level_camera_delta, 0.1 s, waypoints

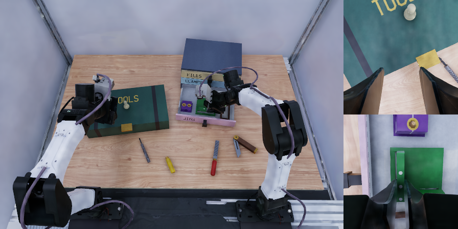R 147 921 587, -64 73 23, 15 -17 97, 10. L -252 813 500, 20 72 67, 96 0 -28, 51. Camera 974, -1 85 52, 100 1 0

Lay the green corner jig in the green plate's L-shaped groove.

R502504500500501500490 L500501500500500500501
